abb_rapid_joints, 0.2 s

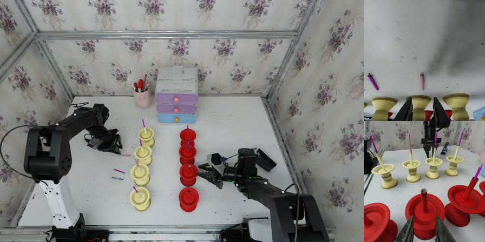R joints 3 72 16 16 -67 -36, 225 -137 109, 25 93 -25, 96 -26 -2, 29. L joints -3 113 84 -59 21 -86, 359 223 44, -4 -36 -93, 99 -12 0, 27. Camera -139 -54 861, 63 -1 -77, -1 -100 1
T_ROB_R: MoveAbsJ [3.0,71.9,16.2,16.1,-67.0,-36.0], vmax, fine, tool0;
T_ROB_R: g_MoveTo 28.9;
T_ROB_L: MoveAbsJ [-3.3,113.1,83.6,-58.9,20.9,-86.4], vmax, fine, tool0;
T_ROB_L: g_MoveTo 27.4;

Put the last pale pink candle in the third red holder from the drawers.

T_ROB_R: g_MoveTo 29.6;
T_ROB_L: MoveAbsJ [-3.3,113.2,83.2,-59.3,21.0,-86.6], vmax, fine, tool0;
T_ROB_L: g_MoveTo 28.4;
